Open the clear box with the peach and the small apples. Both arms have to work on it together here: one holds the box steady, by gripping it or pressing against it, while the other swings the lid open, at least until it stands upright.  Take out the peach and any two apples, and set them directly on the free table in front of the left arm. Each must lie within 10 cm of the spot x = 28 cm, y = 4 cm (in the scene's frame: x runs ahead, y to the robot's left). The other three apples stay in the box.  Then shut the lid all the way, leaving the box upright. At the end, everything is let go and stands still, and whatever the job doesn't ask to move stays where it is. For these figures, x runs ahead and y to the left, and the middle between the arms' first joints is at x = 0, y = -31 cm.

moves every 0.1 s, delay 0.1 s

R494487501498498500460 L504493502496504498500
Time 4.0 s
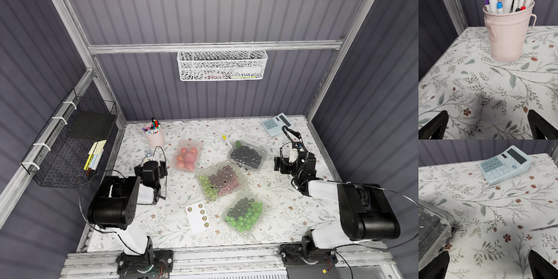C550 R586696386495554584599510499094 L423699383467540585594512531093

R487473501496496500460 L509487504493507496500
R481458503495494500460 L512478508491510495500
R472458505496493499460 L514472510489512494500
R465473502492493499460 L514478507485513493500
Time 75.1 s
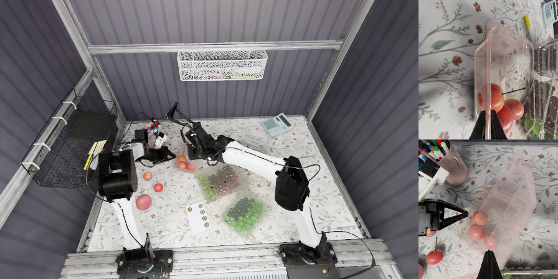C550 R478676384464575556593522530000 L452704396569564534571431484007

R468523507498501497500 L499502499500500501495
R476526505498501497500 L499502499500500501495
R486525503498501497500 L498501498500500501534
R490522503499502497500 L497500498500500501534
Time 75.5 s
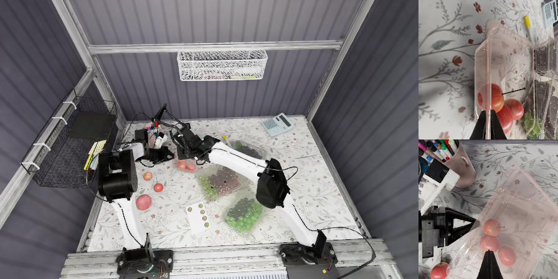C550 R467681387464575555593522530000 L452704396569564534571431484011

R491519503 L489492494502500508524
R491519502 L481483493505500515500
R491522501 L474473485507501520500
R491525501 L470463480509501522500
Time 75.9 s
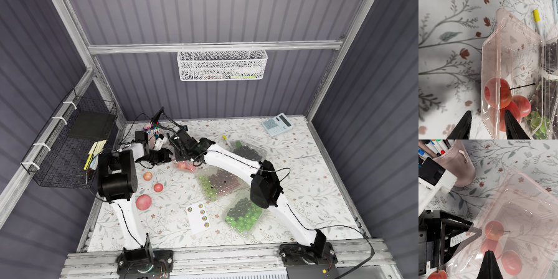C550 R464686388466576555593521529000 L450705394564570533576437485039

R492522502 L471464482509501519500
R492520502 L475470479507500519500
R493515502 L481477477505500518500
R492511502 L485480476504500516500
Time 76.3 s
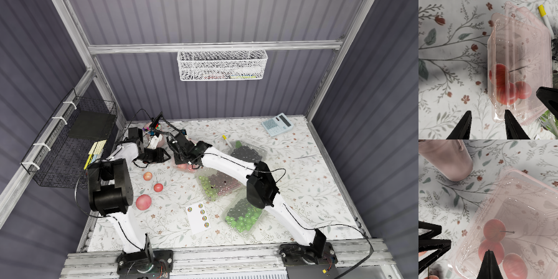C550 R463693388467577554594520529000 L444696388550578538587454481039

R493509502 L488480483505501513500
R494510502 L491480489505501511500
R495510501 L494481491504501509500
R495510501 L496482492504501508500
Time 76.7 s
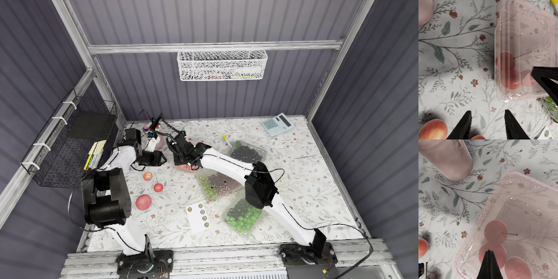C550 R462694388467577555594520529000 L440692382539583540592466480039

R496511501 L497481492504501507500
R497513500 L496481493504501506500
R497515500 L497481494504501506500
R498516499 L497482494504501506500
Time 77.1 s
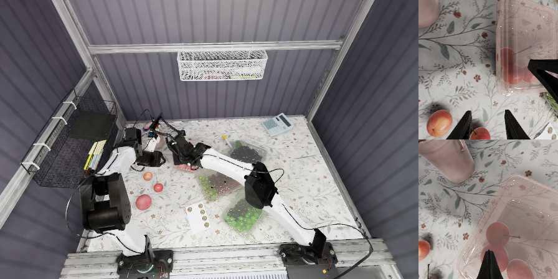C550 R461694389466576555593521529000 L440690380534585541594472479039

R498517499 L498483495504501505500
R499516499 L498485496503500503500
R499515498 L499488497503500502500
R500514498 L499489498
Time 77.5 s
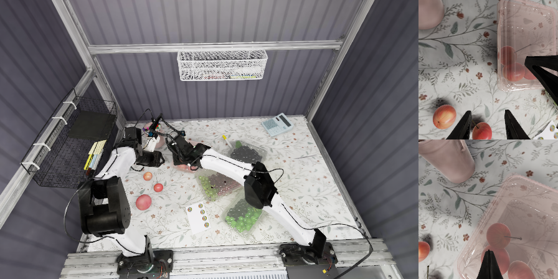C550 R461695389465576556593521529000 L439688379531586541595476479039

R500514498 L500489499503501501500
R500514498 L500488500503501500500
R500512498 L500489500503501500500
R500510498 L500492501
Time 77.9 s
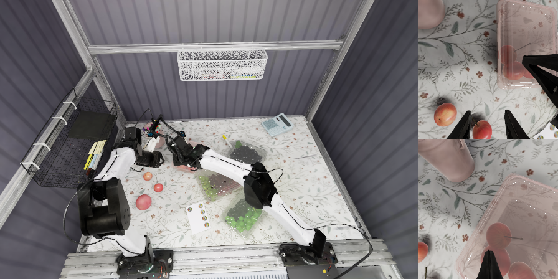C550 R460696389466575556593521529000 L439687379530586542595477478039

R501508498 L500495501
R501508498 L500497502
R502508498 L500498502
R502508498 L500497502
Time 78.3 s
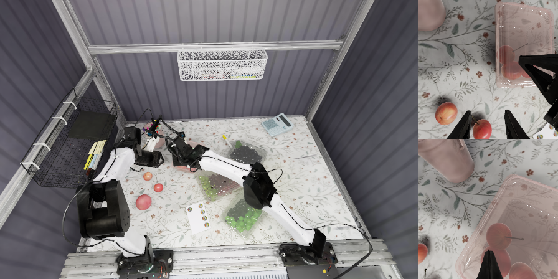C550 R460696389466575557594521528000 L439686378530585543595478478039

R502507498 L501497502
R502507498497499498500 L501497502
R502507497497499498500 L501498502
R502507497498499498500 L500498502
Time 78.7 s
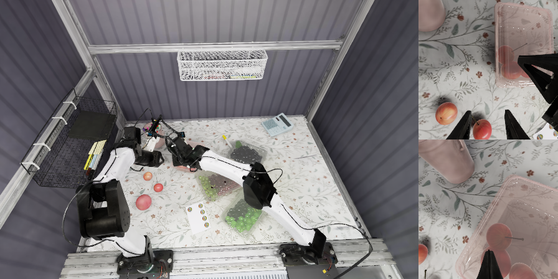C550 R460696389466575557594521528000 L439685379530585543595478477039

R503507498
R503506498
R503506498
R503506498
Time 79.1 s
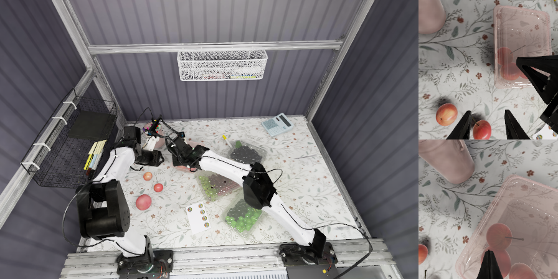C550 R460696389466575557594521528000 L439685379531585543595477477039

R503506498
R503506498
R502506498
R502505498
R501493498
R502481498
R506467496
R511454495
R511448497
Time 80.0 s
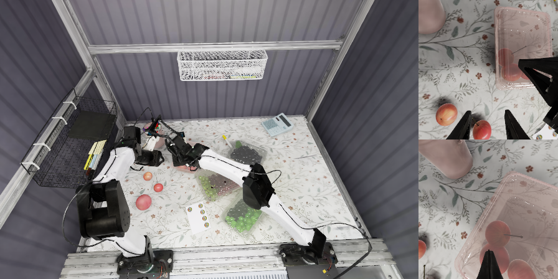C550 R461696388469578554594518528000 L439685379531585543595477477039

R519443495504500505540 L500501500500500500540
R527438491505500507540 L500501500500500500540
R526438492507501508540 L500501500500499500534
R523436498509501511540 L500501500500499500514
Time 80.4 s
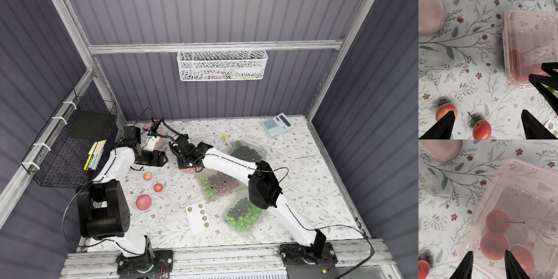C550 R470696381475585547595513528043 L439685379531585543595477477081

R517433503513501514540 L500501500500500500508
R518432502513501514527
R507432508514501515512
R502432511515501516500
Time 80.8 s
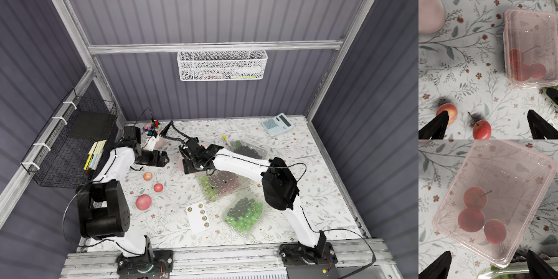C550 R482694376478587545596510527091 L439685379531585543595477477092

R500435511515501516500
R502437509514501515500
R501437510513501515500
R499439511513501514500
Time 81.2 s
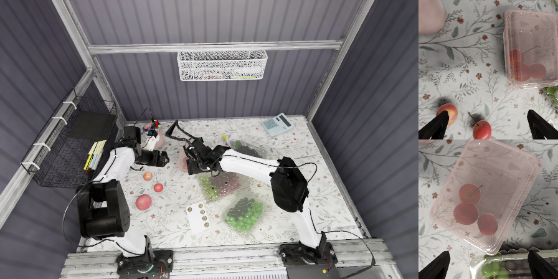C550 R486692374476586546595512527092 L439685379531585543595477477092

R497440512513501514500
R497441511513501514500
R498442511513501514500
R499442510513501513500
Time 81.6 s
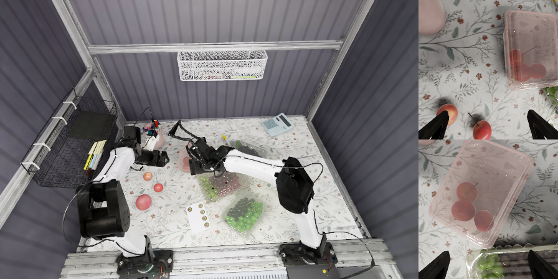C550 R488691373476585546595513527092 L439685379531585544595478477092

R497443511513501513500
R494444512512501513500
R492446514512501513500
R491446514512501513500
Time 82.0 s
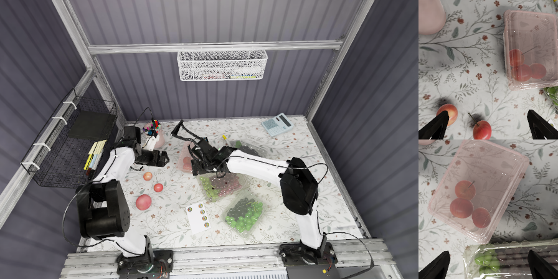C550 R490690372475585546595513528092 L439685379531585544595478477092

R491446514513501513500
R491446514513501513500
R491448514512501512500
R493457512510501510500
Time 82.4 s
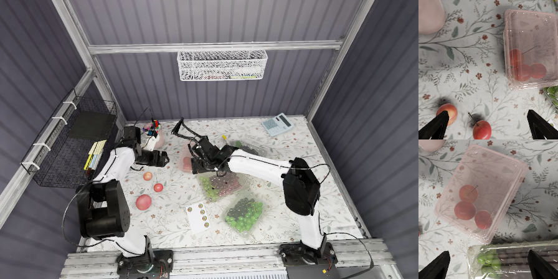C550 R490686373472583549595516528092 L439685379531585543595477477092

R495471510507501507500
R495484507505501504500
R497492504503500501500
R498496502
